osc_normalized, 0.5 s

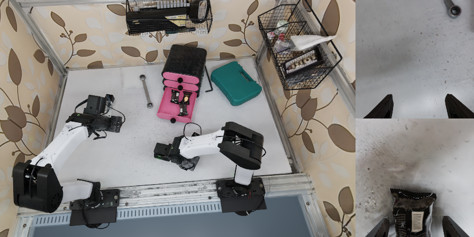R 142 -92 22, 29 -20 -94, -57 -82 0, 63. L 295 226 128, 46 -13 -88, -27 -96 0, 64. Camera -193 -37 969, 50 -3 -87, -8 -100 -1

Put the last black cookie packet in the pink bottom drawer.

[0.000, -0.004, -0.001, 0.000, 0.000, 0.000, -0.36, 0.000, 0.000, 0.000, 0.000, 0.000, 0.000, -0.44]
